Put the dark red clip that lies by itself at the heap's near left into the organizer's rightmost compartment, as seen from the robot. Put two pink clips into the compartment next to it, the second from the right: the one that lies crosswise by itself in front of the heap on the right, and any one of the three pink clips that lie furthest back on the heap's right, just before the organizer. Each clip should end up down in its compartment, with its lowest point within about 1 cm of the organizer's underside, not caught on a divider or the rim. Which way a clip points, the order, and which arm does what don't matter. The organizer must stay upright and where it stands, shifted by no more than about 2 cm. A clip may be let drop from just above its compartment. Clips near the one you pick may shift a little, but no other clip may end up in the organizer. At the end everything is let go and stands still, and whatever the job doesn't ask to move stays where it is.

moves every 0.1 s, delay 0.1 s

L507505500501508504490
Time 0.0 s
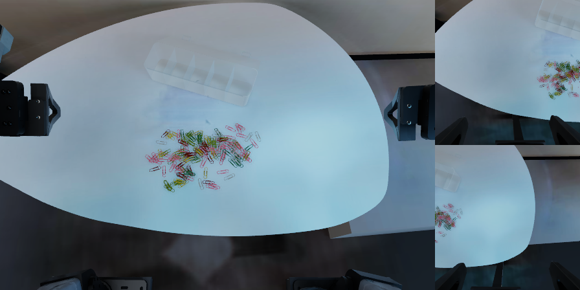C569 R575603303501588547600497502092 L428605305500590543600500499092

L513511500503516509490
L524524501501525511481
L531529502501530512486
L533535506500532512478
L533541508498533512485
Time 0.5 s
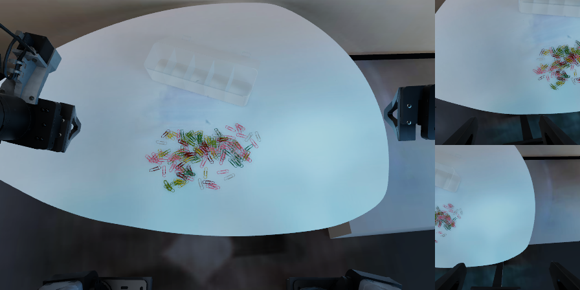C569 R575603303501588547600497502092 L437616305505593538597506475066

L533543509498533512478
L533543510498533511486
L534544510498533511478
L534545509497534511485
L533546508498534511478
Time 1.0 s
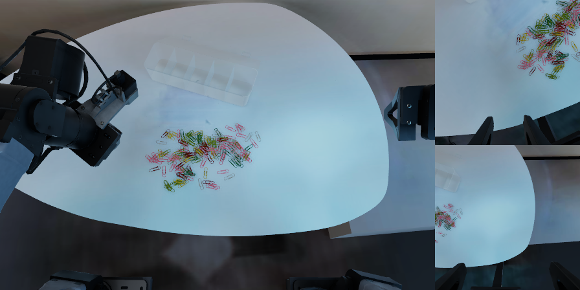C569 R575603303501588547600497502092 L451635305508596527576512436031

L530547508498534511486
L523549506497532510492
L517550506497530509500
L509551502495522508500
L504551498493515507500
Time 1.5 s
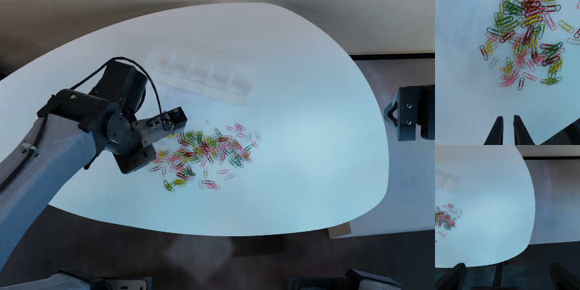C569 R575603303501588547600497502092 L462655306506598517545512411013

L501539495493509505500
L499527494493505504500
L500513495496503502500
L501507495497502500500
L501504494497502500500
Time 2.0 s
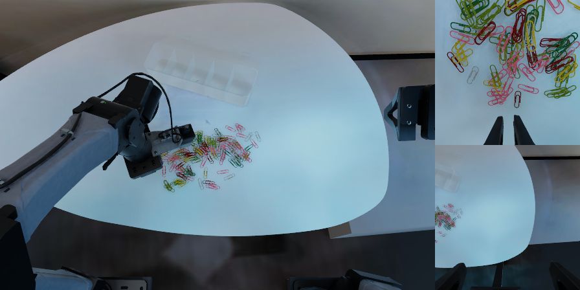C569 R575603303501588547600497502092 L462667306503600509537508407013

L500505493497502501500
L499504492496502501500
L499504492496502501500
L499504492496502501500
L499504492496502501500
L499504493496502501500
L499504493497501501500
L500503494497501501500
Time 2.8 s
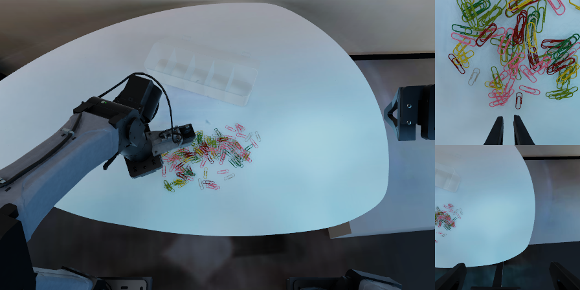C569 R575603303501588547600497502092 L462668306503599510536508407013

L500502494
L500502494
L500502494
L500502494
L500502494
L500502494
L499502494
L499502495
L499502495
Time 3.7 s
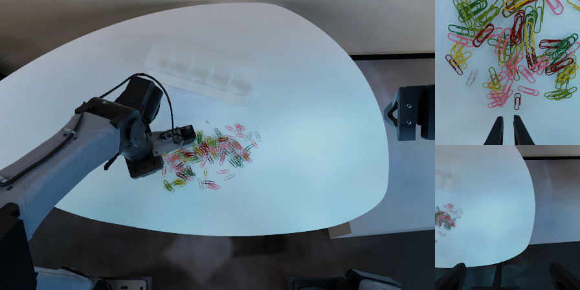C569 R575603303501588547600497502092 L463668306503600509536507407013

L499501496
L499501496
L499501496
L499501496
L499501496
L499501496
L499501496
L499500497
L499500498
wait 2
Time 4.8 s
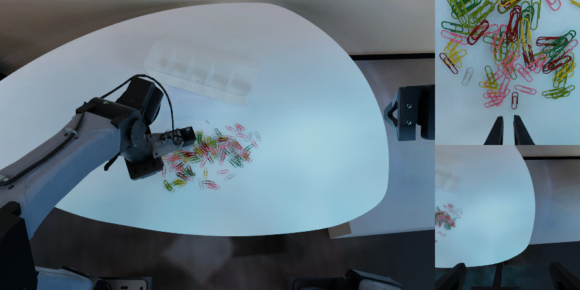C569 R575603303501588547600497502092 L462668305502600507536506407013

hold
L503505500499501500500
L506510500498502501500
L506509500
L505505502
L501499505502499499500
L500498505
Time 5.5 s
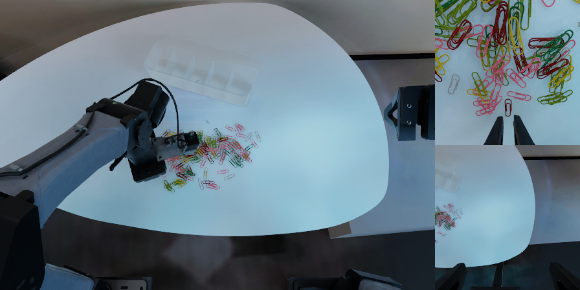C569 R575603303501588547600497502092 L463671303501600503534502406013

L500498505
L500498505
L500498505
L500498505
L500498505
L501498505
L501498504
L501498504
L501498504
L501498504
L501498504
L501498503
L501498503
L500499502
L500499501
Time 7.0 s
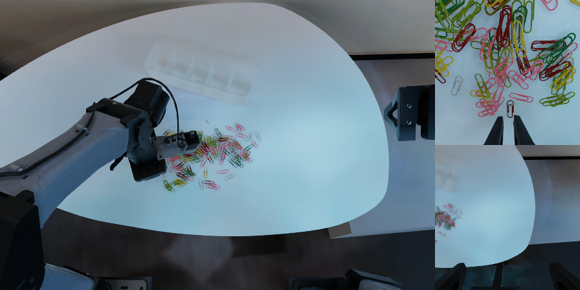C569 R575603303501588547600497502092 L464671304501600504534504406013

hold
L500498501
L500498501
L500498501
L500498501
L500498502
L500498501
L500501500499499500505
L499505499497499501505
L499507498497499501500
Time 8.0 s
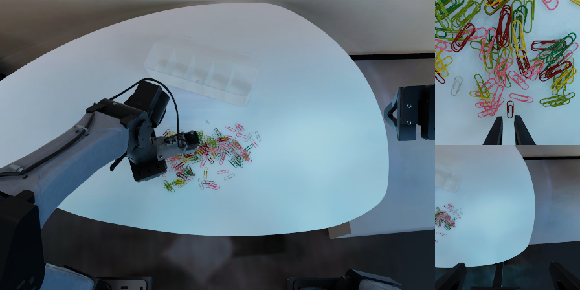C569 R575603303501588547600497502092 L464671304501600504534504406016

L499510498496499501500
L498511497495499502500
L498512496495499502500
L498512496495500502500
L498511496495500502500
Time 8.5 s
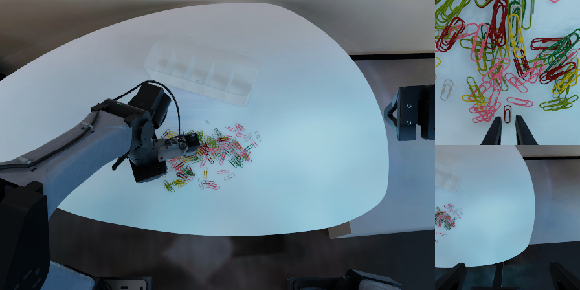C569 R575603303501588547600497502092 L463674303500600501534501406017

L498512496495499502500
L498512496495499502500
L498511496495499502500
L498511496495499502500
L499509497496499501482
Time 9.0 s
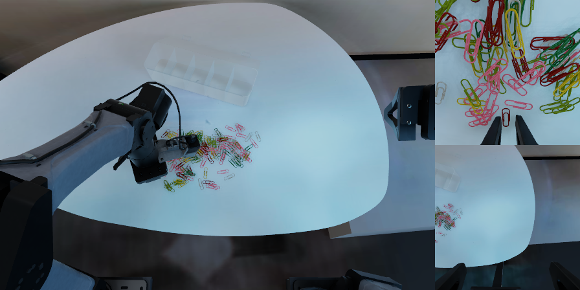C569 R575603303501588547600497502092 L463675303500600499534499406017

L499506498497500501482
L499504501499500501493
L499501503501499501493
L498487502501500501493
L498474500
L497462499
